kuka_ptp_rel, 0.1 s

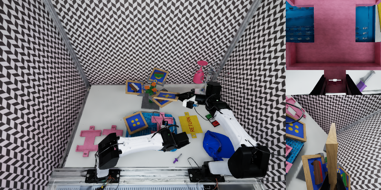R joints 2 80 68 -14 -67 -84, 349 -135 320, 32 93 -18, 53 -2 85, 9. L joints -75 108 92 -66 -24 -69, 163 -53 127, 41 -2 -91, -8 -100 -2, 32. Camera -107 58 905, 63 1 -78, -1 -100 -1

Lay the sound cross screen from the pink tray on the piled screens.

R: GRIP(0.0)
L: PTP_REL {A1 0.04, A2 -0.24, A3 0.02, A4 0.02, A5 -0.02, A6 -0.03}
L: GRIP(45.8)
